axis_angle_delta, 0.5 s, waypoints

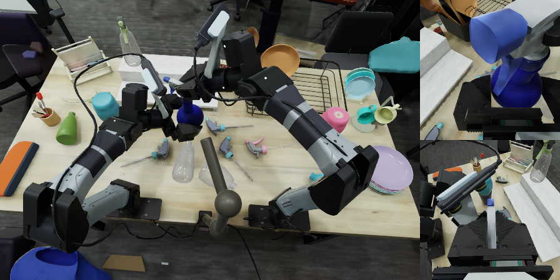R 267 89 349, 26 87 -43, 95 -30 -4, 15. L 264 56 205, 45 -79 -41, -86 -51 3, 84. Camera -186 -20 849, 49 2 -87, 7 -100 1

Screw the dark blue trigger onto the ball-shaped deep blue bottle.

right position: 0.1 -0.1 0.2; rotation: 0.46 0.36 -0.81 1.4; gripper: 0.0
left position: -0.1 0.1 -0.3; rotation: 0.17 0.60 0.78 1.1; gripper: 4.4
